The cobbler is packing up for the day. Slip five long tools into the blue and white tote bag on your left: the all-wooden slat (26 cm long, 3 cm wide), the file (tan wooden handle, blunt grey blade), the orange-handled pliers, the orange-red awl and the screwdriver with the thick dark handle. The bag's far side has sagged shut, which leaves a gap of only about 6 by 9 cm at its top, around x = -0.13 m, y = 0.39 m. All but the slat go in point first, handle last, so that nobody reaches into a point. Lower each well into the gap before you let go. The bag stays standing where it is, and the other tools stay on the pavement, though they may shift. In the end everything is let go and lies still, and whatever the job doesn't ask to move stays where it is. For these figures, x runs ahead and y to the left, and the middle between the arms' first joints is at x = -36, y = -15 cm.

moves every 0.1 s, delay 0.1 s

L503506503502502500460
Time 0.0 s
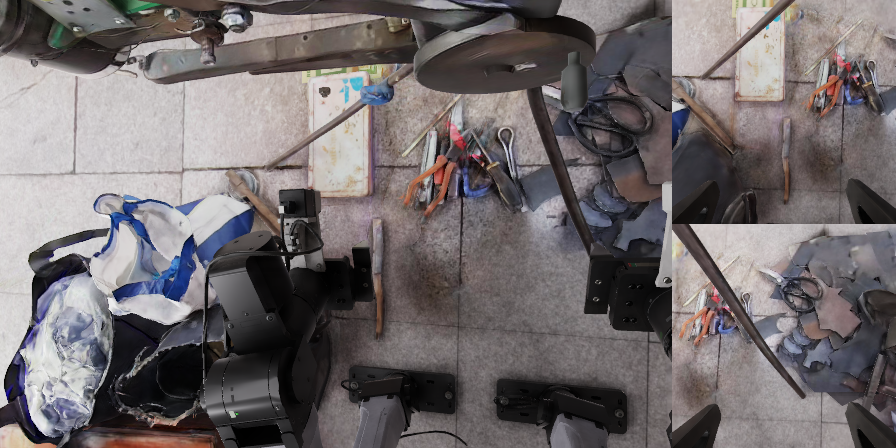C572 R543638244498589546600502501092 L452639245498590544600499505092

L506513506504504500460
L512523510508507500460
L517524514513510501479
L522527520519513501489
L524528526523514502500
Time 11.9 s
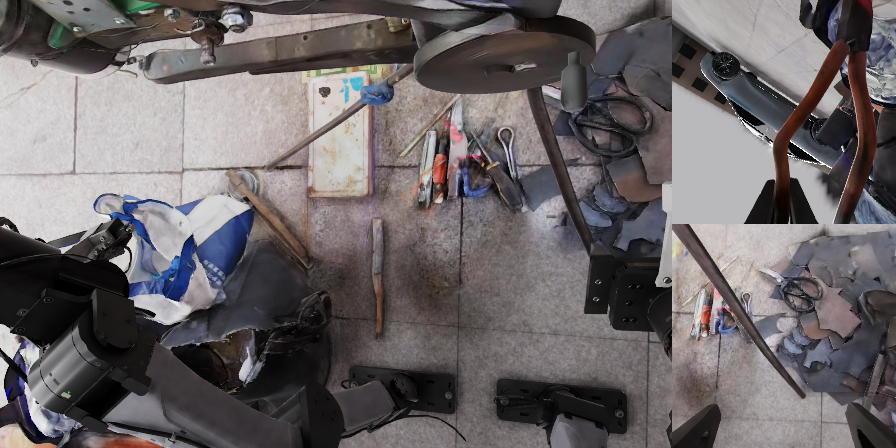C572 R543638244498589546600502501092 L372596232405531491527560424011

L494501492497492502490
L489509492495493501490
L483519491492493499490
L479531498489493496490
L479532504489494495490
L478536512489495495490
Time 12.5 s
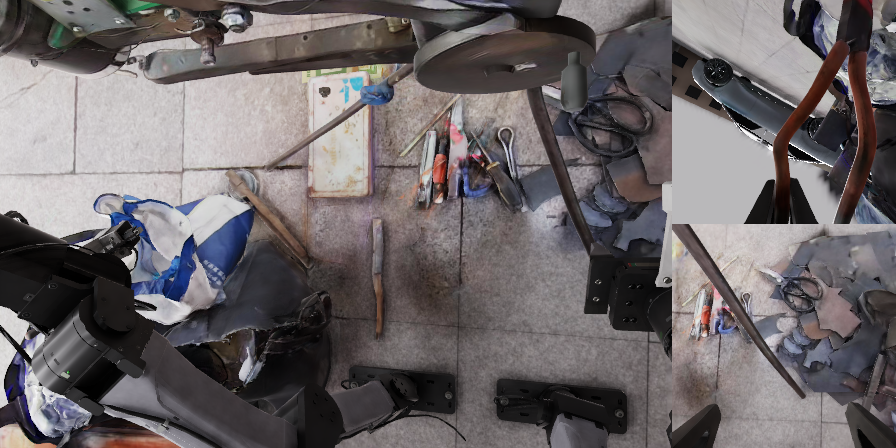C572 R543638244498589546600502501092 L369602231407535487531553421011

L473550520486495493490
L471559521484495491490
L471562520484495491490
L474564514483495490490
L476565509482495490490
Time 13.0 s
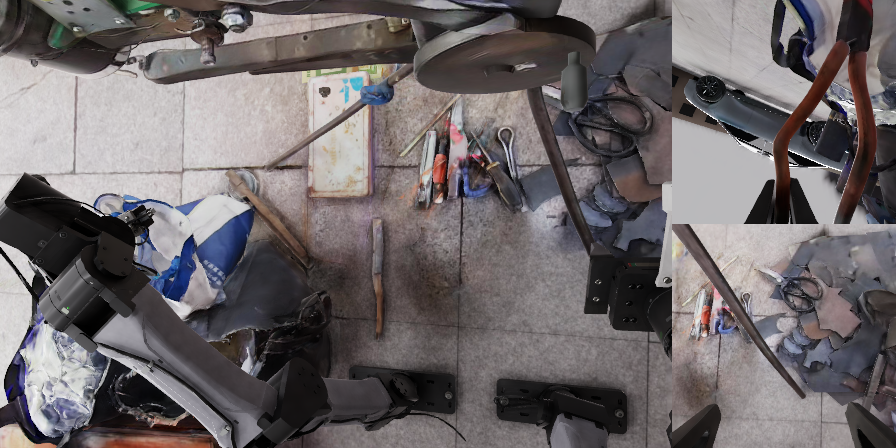C572 R543638244498589546600502501092 L361620240412543482536539415011

L483559504482495491490
L488554501483495491490
L493542498485496493490
L496534495486496494490
L497528494487496496490
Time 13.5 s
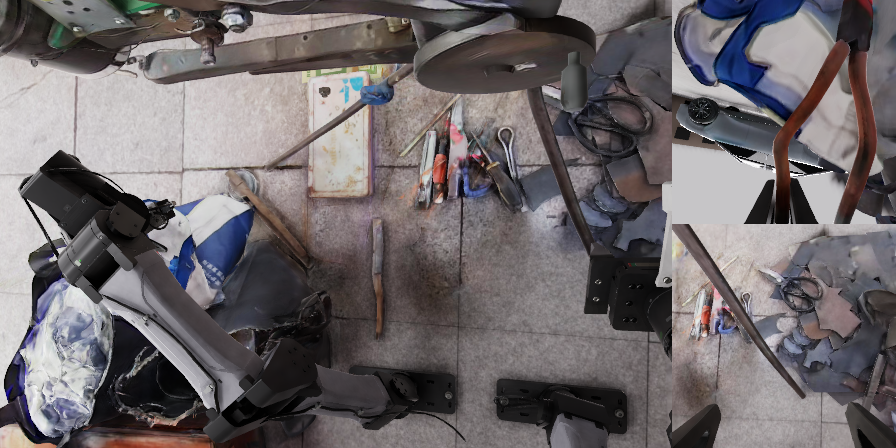C572 R543638244498589546600502501092 L358634243416549477539527412011

L496525494488496496490
L496523494489496497490
L496521494489496498490
L496521495489496498490
L496519495490496498490
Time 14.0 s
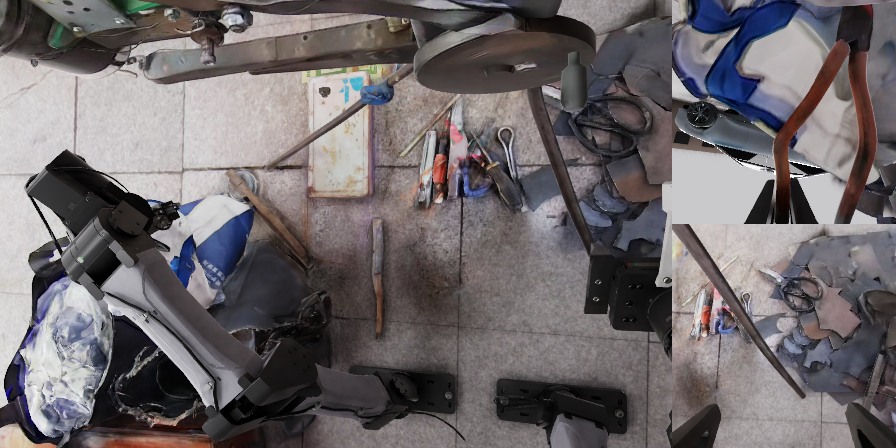C572 R543638244498589546600502501092 L358636243417550476540524411011

L495517494490496498490
L495517494490496498490
L495517495490496499490
L496517495490496499490
L495517495490496498490
L495517494490496499490
L495517494490496499490
L495516495490496499490
L495516495490496499490
L495516495490496499490
L495516494490496499520
L495516494490496499520
L495516495491496499516
